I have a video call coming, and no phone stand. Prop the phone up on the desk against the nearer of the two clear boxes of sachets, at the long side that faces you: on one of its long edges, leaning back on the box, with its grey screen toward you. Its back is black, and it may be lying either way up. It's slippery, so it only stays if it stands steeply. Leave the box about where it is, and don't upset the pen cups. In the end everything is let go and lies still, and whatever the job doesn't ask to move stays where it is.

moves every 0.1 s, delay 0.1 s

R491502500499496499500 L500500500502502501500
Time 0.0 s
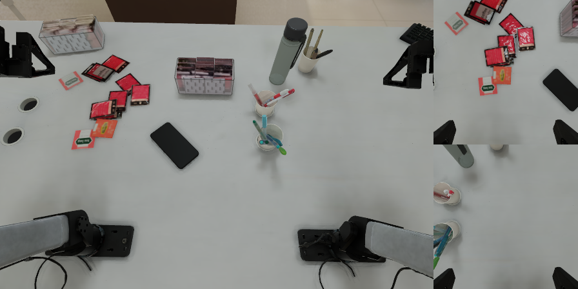C564 R591571314499589545600503495095 L416570320500588548600500500095

R483504500497492499500 L500500500504504502500
R470507500496489498500 L502500500506507504500
R463510499495488498500 L504497501508509505500
R459512498495489498500 L504495501510510505500
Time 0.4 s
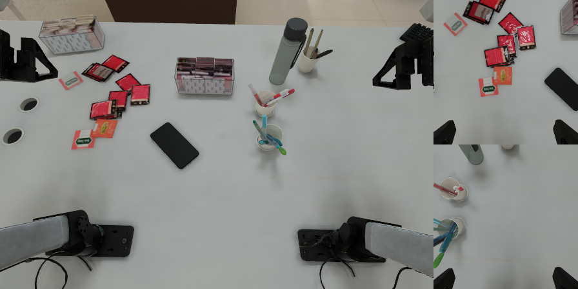C564 R584572315496590544600502505095 L416572320500587549600502497095

R475510497496495498500 L503495502508507504500
R476511498496497498500 L504496503508508504500
R472511500496496498500 L505497504509509504500
R463513501496494498500 L506499504510510505500
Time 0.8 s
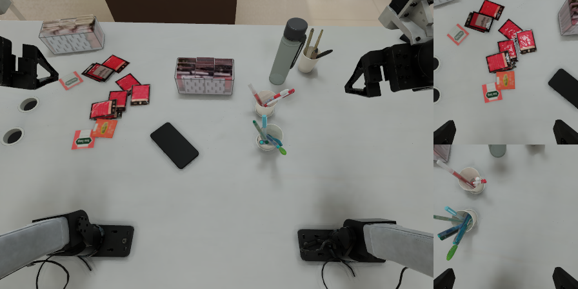C564 R573575314492591540599501516095 L416572319499584554599507491095

R472511502497496498500 L506496503509508504500
R474511502498498498500 L506494505510509504500
R471510503498498498500 L506495506510510504500
R463512503498496498500 L507498505510511505500
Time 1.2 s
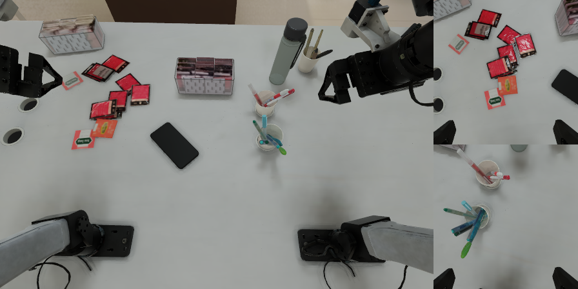C564 R562578314490593535597501525095 L417573320500581559598512484095

R472510504499497498500 L507497504509509504500
R473510505499498498500 L507495505510509504500
R471510504500497498500 L508495506511510504500
R463512504499496498500 L508497506511511505500
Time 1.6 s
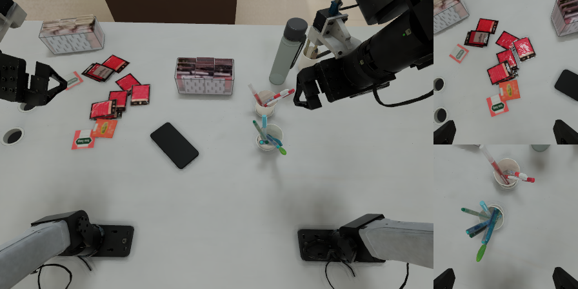C564 R551581314489594531595500532095 L418575320501577564596517478095

R471509504500497499500 L507496505509509504500
R472508506500498499500 L508495506510509504500
R469507506501497499500 L508495506511510504500
R461508506500495499500 L510497505511511505500
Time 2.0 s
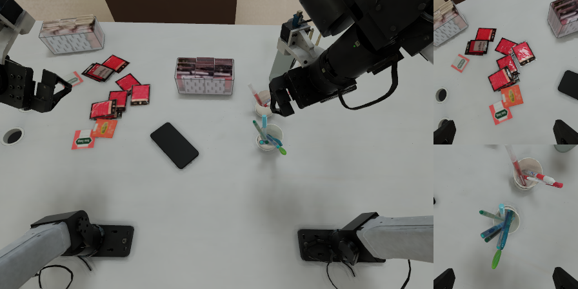C564 R540586314489596527592500539095 L419577320503573569593522472095

R468505506501496500500 L508494505510509504500
R470505507501497500500 L508494506510509504500
R468506506501497500500 L508495506511510504500
R460508506501495500500 L510498505511511505500
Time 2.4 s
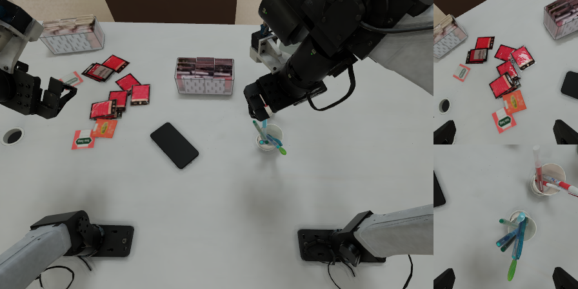C564 R530590314488596524589500545095 L421578321506568573590528467094

R467507504501496500500 L509495505510509504500
R469508505501497500500 L509493506510509504500
R467507505501497500500 L509494506511510505500
R459510505501495500500 L510497505511511505500
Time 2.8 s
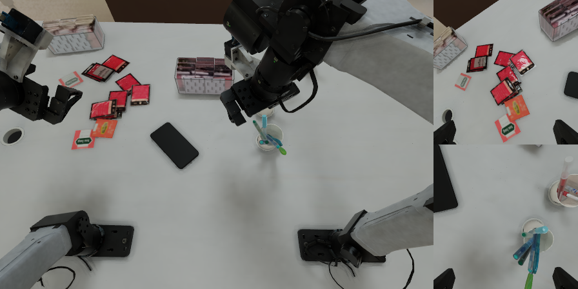C564 R519594315488597521586500551094 L422580321508564577586534462094

R468509504501496500500 L509495504510510504500
R469511504500496500500 L509493505511510504500
R468511505500496500500 L510493506511510504500
R460513505500495500500 L511496505512511505500
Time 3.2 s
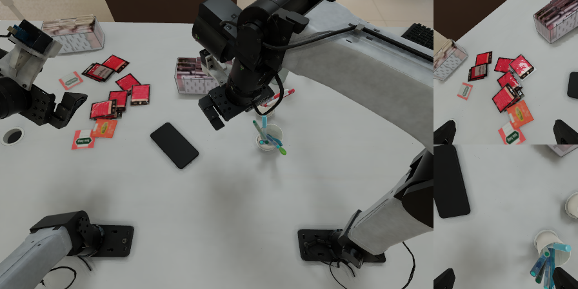C564 R509598315487597519583500556094 L424582322512559580581540458094

R468512502500496500500 L509494505510509504500
R469514501499496500500 L509494505510510504500
R468514501499496500500 L510493506511511505500
R460517502499495501500 L511496505512512505500
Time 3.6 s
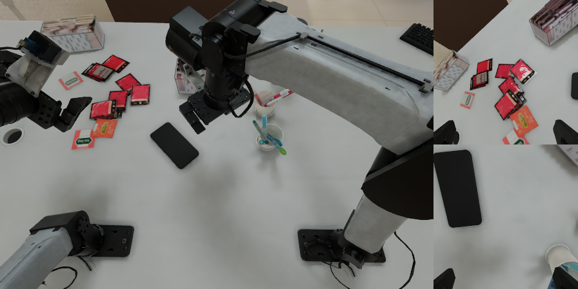C564 R498603316487598518580499561094 L426583323516555582576546455094

R469516499498496500500 L510495503510510504500
R470520498498496500500 L510493504511510504500
R470520500498496500500 L511492505512510505500
R464523501499495500500 L512496504512511505500
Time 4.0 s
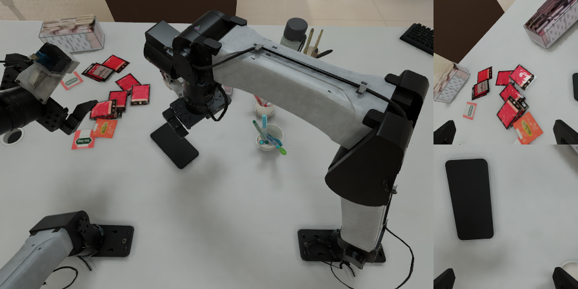C564 R489609317488598516577499564094 L428585323521550584570552452094

R471520499498496500500 L510494503510509504500
R475525497498497500500 L509492504510509504500
R478524498 L509492504510509504500
R476524500 L509494503509509503500
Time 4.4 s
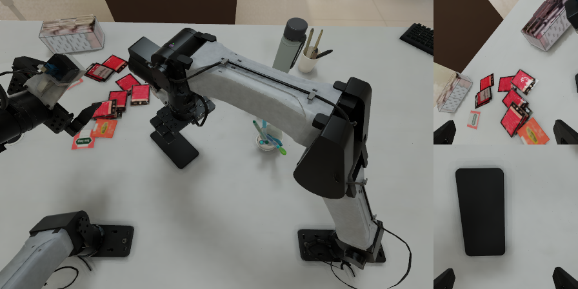C564 R481617317488598514574499567094 L429586324525545586565558451094

R476523500 L509494502509508503500
R482517499 L508492502508506502500
R487514499 L507492501507505502500
R490512500 L505492501506505501500
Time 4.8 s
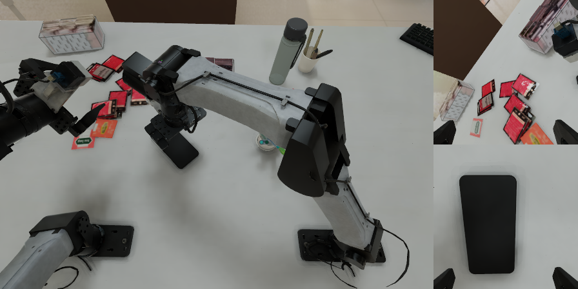C564 R475624317488598513573500568094 L431587325528542586561562450094

R492514500 L505493501506505501500
R494517498 L506494501505505501500
R496520497 L506495500505504501500
R496520496 L505494500505504501500
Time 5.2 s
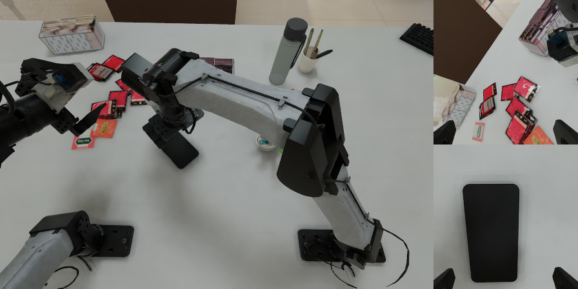C564 R474625318486598515574500568094 L432587325530540587558564450094

R497520496 L504494500504504501500
R497519496 L504494500504504501500
R497516496 L505494500504503500500
R498513496 L504494500504503500500
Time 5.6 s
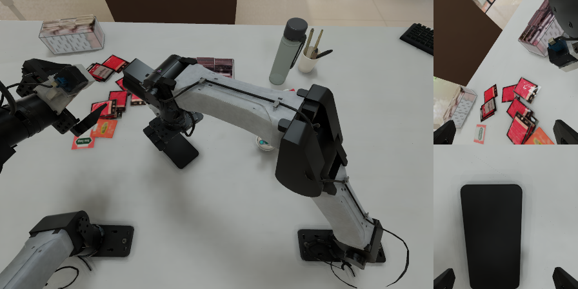C564 R473628318486598515574500568094 L432587325531539587557565450094

R499511496 L503494500503502500500
R499510496 L503494500503502500500
R499510496 L503494500503502500500
R499510496 L503494500503502500500
R499510496 L503494500503502500500
R499509496 L503494500503502500500
R499509496 L503494500503502500500
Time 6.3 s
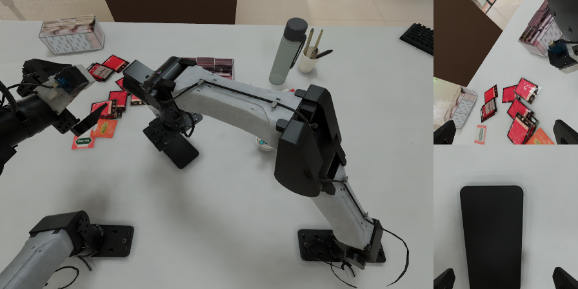C564 R473629318486598515574500568094 L432587325531539587557566450094

R500508496 L503494500503502500500
R500505497 L503495500502502500500
R500505497 L502496500
R500505497 L501498500
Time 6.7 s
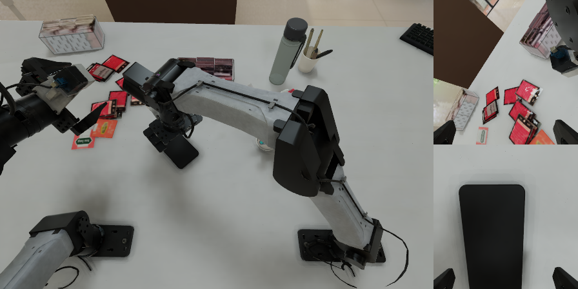C564 R473630318486598515574500568094 L433586325532537587556567451094

R500505497 L501498500
R500505497 L501498500
R500505497
R500505497
R500505497
R500505497
R500505497
R500504497
R501503498
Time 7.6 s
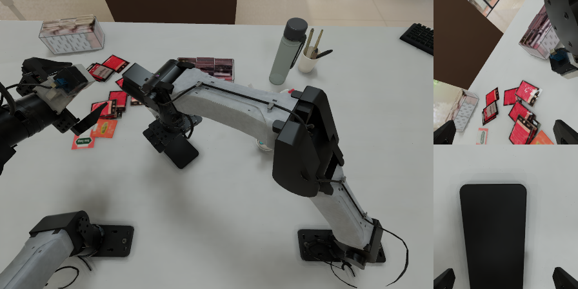C564 R472630318486598514574500568094 L433586325532537587556567451094

R501502499
hold
hold
hold
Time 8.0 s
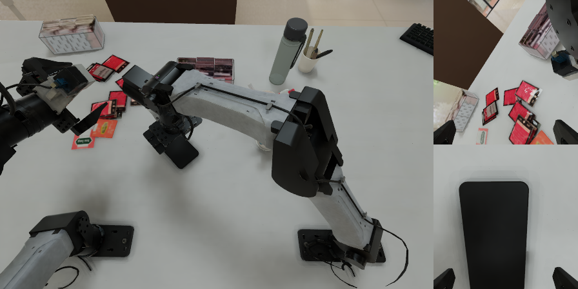C564 R472631317487598514574500568094 L433586325532537587556567451094

hold
R498503496
R496505491
R496512490
R496515492
R496517497
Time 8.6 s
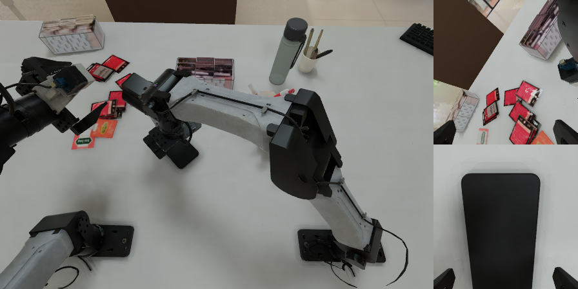C564 R472635314488599512573500568094 L433586325532537587556567451094

R496515502
R495512504502500503500
R496511504
R496507504
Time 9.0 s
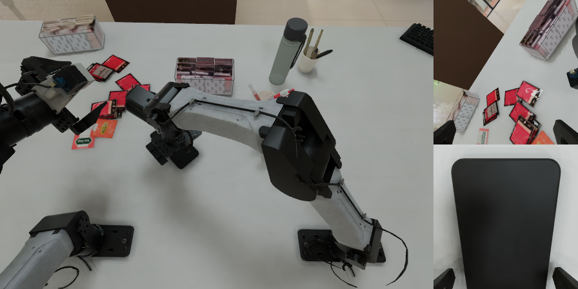C564 R472641313488599512573500568094 L433586325532537587556567451094

R496505503
R498504503
R500504502
R500504502
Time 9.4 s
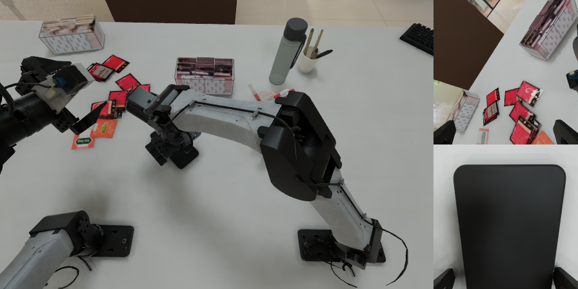C564 R471642313486598513573501568094 L433586325532537587556567451094

R500504502
R500503502501500500465
R500503501501500500465
R501492501500499499482 L502503500503503501494
R502480501500500499484 L505505501505505503494
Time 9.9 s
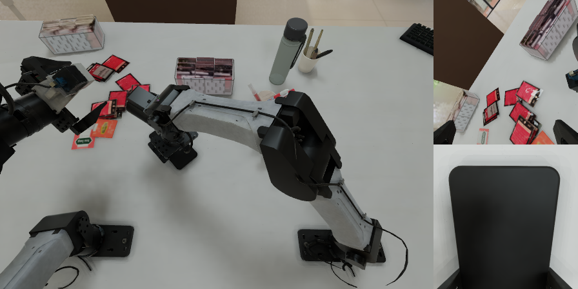C564 R471642314486598513573501568076 L433586325533537587556567451093

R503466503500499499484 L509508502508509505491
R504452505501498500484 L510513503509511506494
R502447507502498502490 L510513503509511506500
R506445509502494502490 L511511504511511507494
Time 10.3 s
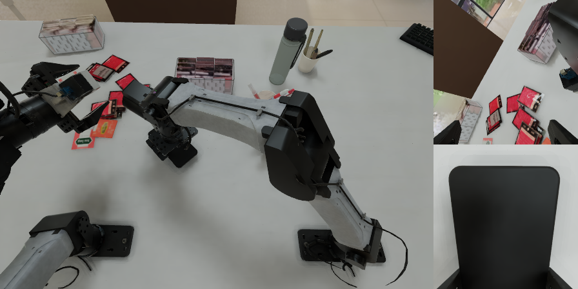C564 R471636313487598512573501568076 L435587325538533586549572451084

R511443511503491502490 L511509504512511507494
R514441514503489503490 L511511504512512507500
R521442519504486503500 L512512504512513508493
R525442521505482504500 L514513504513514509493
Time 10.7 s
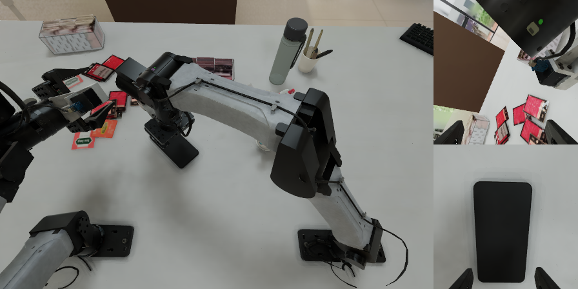C564 R472625317485598513568501573060 L438589326546526585539580455077

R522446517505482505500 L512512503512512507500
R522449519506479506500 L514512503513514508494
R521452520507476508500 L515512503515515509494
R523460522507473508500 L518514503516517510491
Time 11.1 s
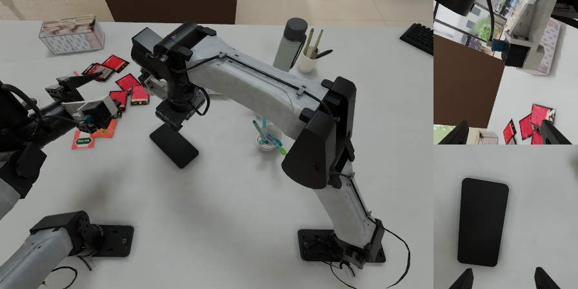C564 R479616324482598512557501582060 L442592328555520581527587460069

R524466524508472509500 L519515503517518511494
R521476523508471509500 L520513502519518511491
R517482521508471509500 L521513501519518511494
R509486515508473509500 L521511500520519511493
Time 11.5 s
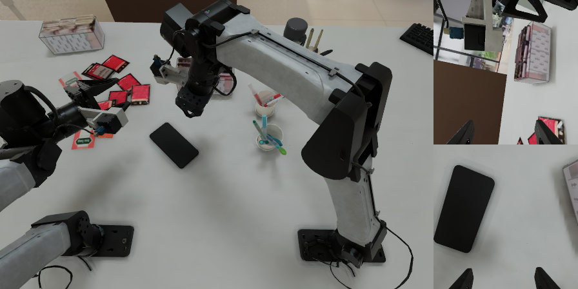C564 R488613332475596509537501593060 L446598331566516573513594467058

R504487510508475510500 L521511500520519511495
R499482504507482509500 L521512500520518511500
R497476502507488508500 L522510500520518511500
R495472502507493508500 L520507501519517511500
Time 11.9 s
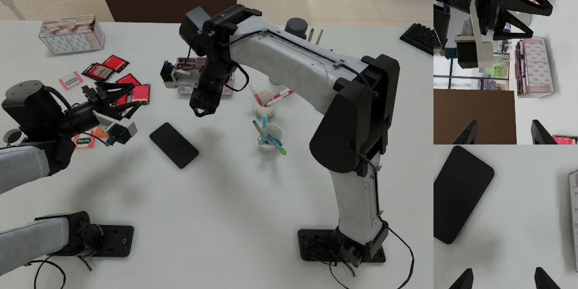C564 R491617335471596505519501598060 L453602332578513562499598482052

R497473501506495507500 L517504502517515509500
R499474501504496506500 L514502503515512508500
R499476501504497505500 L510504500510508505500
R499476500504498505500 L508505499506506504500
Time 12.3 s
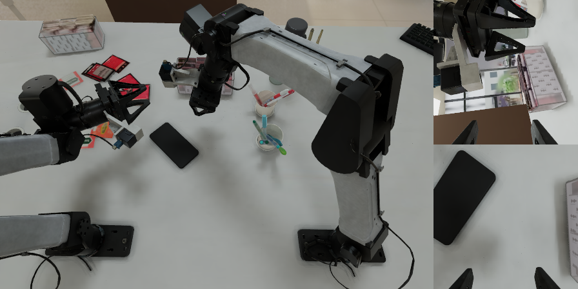C564 R490616335469595506516499599060 L458603334585511551489599498052

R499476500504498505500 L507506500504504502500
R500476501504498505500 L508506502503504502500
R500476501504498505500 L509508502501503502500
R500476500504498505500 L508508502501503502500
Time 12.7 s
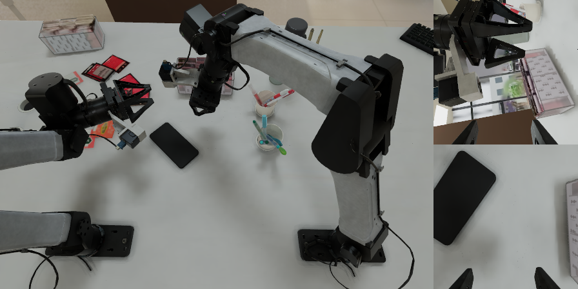C564 R490616335469595506516499599060 L460604334587510548486599505052

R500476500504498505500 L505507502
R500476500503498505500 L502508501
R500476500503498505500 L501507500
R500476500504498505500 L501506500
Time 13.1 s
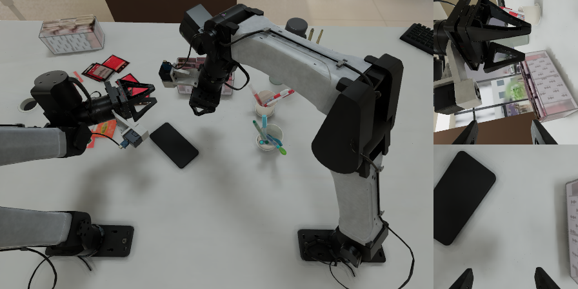C564 R490616335468595506516499599060 L462604335588510546485599507052

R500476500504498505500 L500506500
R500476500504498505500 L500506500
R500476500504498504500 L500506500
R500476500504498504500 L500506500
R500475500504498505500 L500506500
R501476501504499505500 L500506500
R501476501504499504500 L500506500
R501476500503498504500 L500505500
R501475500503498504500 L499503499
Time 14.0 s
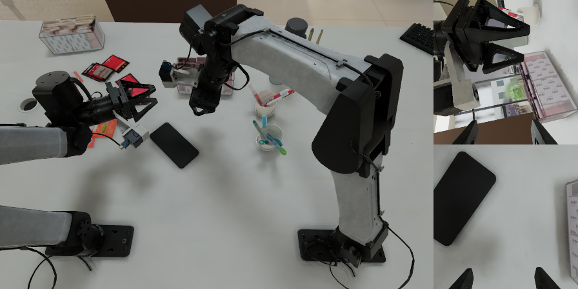C564 R490616335468595506516499599060 L462605335588511545485599507052

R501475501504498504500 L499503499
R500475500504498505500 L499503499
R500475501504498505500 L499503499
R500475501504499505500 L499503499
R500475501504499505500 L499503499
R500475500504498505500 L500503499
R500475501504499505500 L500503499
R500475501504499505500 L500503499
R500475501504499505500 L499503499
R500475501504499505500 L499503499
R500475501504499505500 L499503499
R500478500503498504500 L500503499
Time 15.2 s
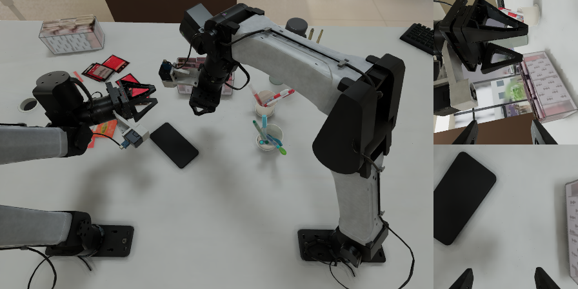C564 R490615335467594507515498599060 L462605335588511545485599507052

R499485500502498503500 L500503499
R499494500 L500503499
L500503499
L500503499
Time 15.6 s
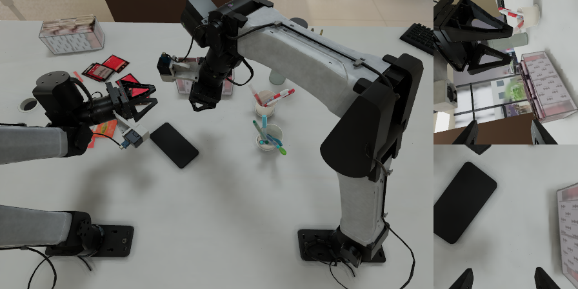C564 R490610335464593509514496599060 L462605335588511545485599507052

R498500499499503499510 L489502502499497500500
R497501498498507498510 L479502505499494500500
R494503494497513497515 L467502508499490500500
R492507491496518495510 L459502509499486500500
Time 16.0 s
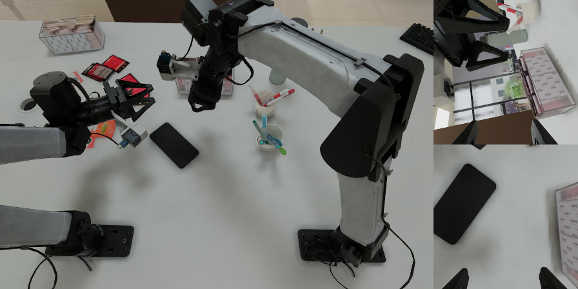C564 R489610335464593509517497599071 L459605336587511549484599506052

R492509490496517495506 L467502506499489500500
R490512488496520494511 L467500506500488500500
R489516488495523493511 L463497508501487500500
R493516492496520493506 L468497507501488500500
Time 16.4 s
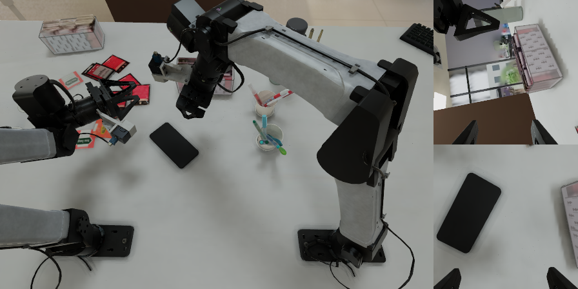C564 R485609330467594511530500595086 L447606340579511560484599503052

R489521489496521492506 L472496507501490500500
R489529487494524490505 L476497506501492500500
R485538482494527489500 L481497505500494499500
R482542478493529489500 L488497504500496499500
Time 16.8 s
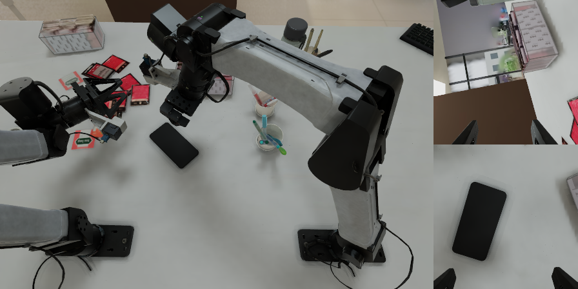C564 R480610325471595513547502588093 L439606342573511568483599502052

R485546480494525490500 L495498502
R489544486496522492500 L496498502
R494541492498518493500 L496498502
R495538496499514493500 L496498502
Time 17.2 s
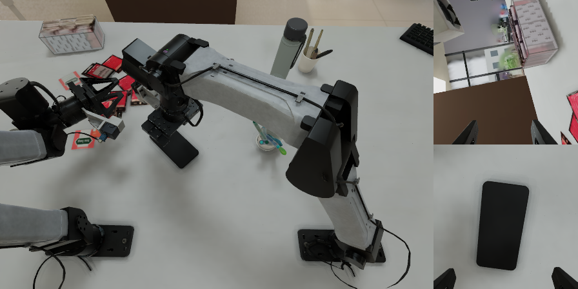C564 R473619316479597511562505578093 L437606342572511569483599502052

R498534501500511493500 L496498502
R499534501500507494500 L496498502
R500531502501505495500 L496498502
R501530502502504495500 L496498502
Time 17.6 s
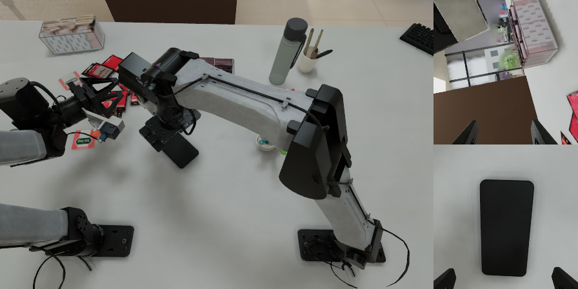C564 R472624315481598511569505572093 L437606342572511569483599502052

R501529502502503495500 L497498502
R500528501502502495500 L498498502
R500527502502502496500 L499498501
R501528502501502495500 L499498501
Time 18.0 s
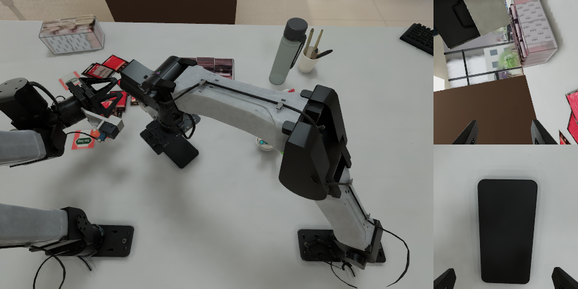C564 R471627315482598511569505572093 L437606342571511569484599501052

R502527502501502495500 L499498502
R502523502501502495500 L499498502
R503523501501502495500 L499498501
R504523501501502494500 L498498502
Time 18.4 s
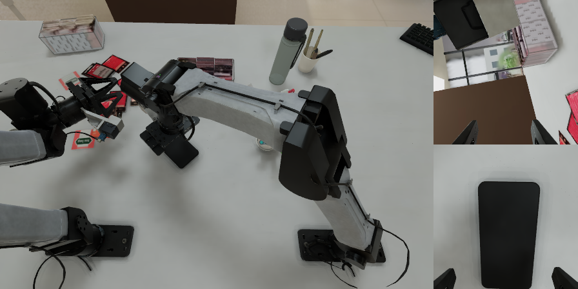C564 R470628315481597512570505572093 L437606342571511569484599501052

R505523501501502494500 L499498501
R504521501501502494500 L499498502
R505521501501502494500 L499498501
R505521501501502494500 L499498501
R505521501501502494500 L499498501
R505521501501502494500 L499498501
R505520501501502494500 L499498501
R505520501501502494500 L499498501
